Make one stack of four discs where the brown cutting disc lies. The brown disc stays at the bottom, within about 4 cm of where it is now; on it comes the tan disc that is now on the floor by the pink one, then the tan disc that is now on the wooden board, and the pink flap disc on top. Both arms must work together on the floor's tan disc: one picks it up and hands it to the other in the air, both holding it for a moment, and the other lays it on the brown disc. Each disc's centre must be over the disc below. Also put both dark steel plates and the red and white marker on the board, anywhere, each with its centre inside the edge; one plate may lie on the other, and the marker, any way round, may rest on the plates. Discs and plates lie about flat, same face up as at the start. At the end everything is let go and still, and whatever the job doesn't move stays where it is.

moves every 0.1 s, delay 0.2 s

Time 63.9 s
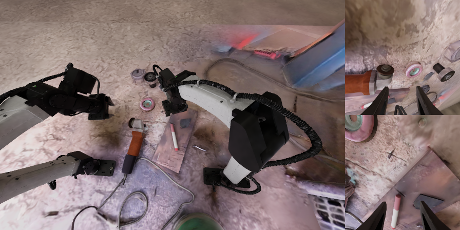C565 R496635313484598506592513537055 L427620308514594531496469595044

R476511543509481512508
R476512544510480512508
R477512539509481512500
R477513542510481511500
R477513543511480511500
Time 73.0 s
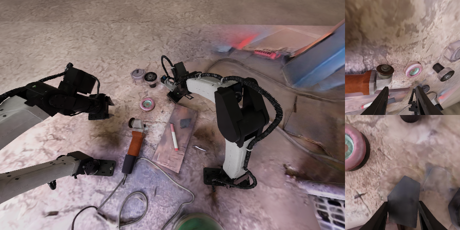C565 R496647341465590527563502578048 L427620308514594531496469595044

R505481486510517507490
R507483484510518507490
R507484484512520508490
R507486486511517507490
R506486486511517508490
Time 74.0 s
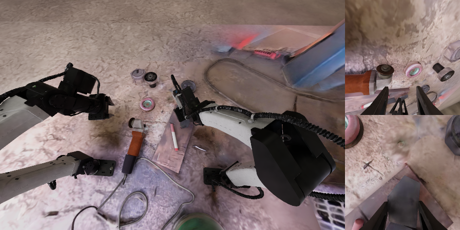C565 R507646318476586545587499549048 L427620308514594531496469595044

R495505508505504503490
R494507507504503502490
R496510505503502501490
R496511503502502500490
R496511503
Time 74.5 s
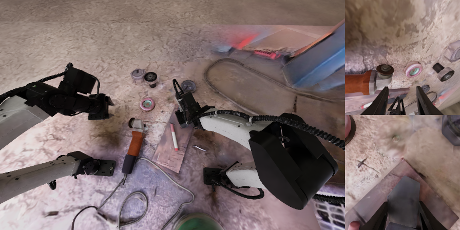C565 R508648317478585547590500543048 L427620309514594531496469595044

R496511502501501500490
R496510502502501501521
R497509502501501500521
R497509501501501500519
R500500500
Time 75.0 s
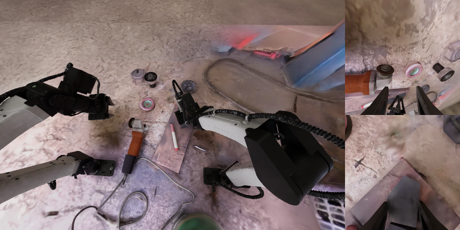C565 R508650318479586547591499542058 L427620309514594531496469595044

R500500500500500500500
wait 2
R499482498500499501500
R500464497501498501500
R505458486501498501500
R508460477501497501500
R513473469498497500500
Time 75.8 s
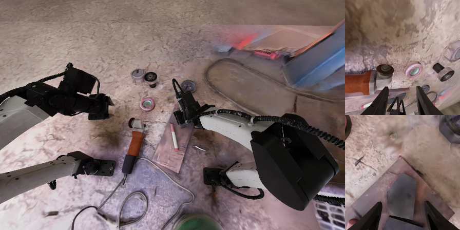C565 R509645317480586547591498542067 L427620309514594531496469595044

R512489472496497498500
R515493468495497498500
R518491463495497498500
R514493469497498498500
R507497480498498499500
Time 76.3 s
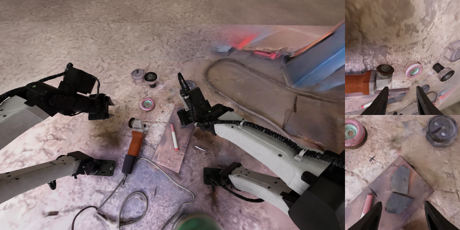C565 R514632310479585548591498542067 L427620309514594531496469595044

R502505492498499499500
R500507499498501499500
R499505501
R499505501
R498504502
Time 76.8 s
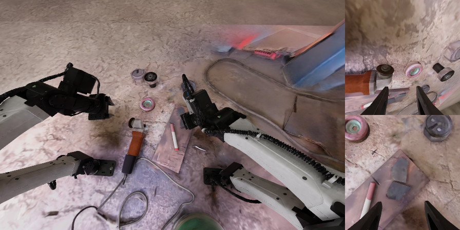C565 R517628305479585548590498543067 L427620309514594531496469595044

R498504502
R498504502
R498504502
R498504502
R498504502
R498504502
R498504502
R498503502
R498501502
R498499502
R498499502
R498499502
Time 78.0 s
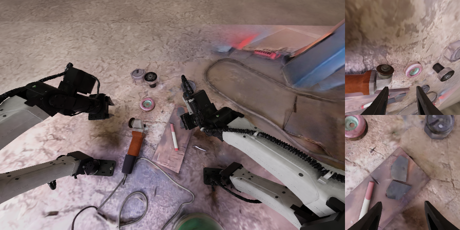C565 R517630305480586546590498543067 L427620309514594531496469595044

R498499502
R498499502
R498499502
hold
hold
hold
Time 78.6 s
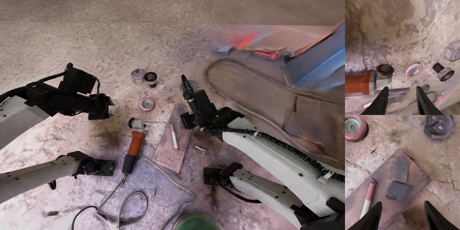C565 R516629305479586547591499542068 L427620309514594531496469595044

hold
hold
hold
hold
hold
